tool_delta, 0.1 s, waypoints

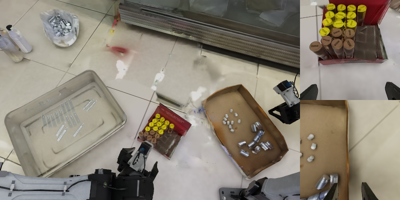R 506 704 306, -25 88 40, 90 5 44, 33. L -15 707 122, 40 66 64, 85 -1 -53, 92. Camera 800, 1 90 45, 100 -1 0

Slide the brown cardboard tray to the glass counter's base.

R497498519501499501499 L476499527501498501500
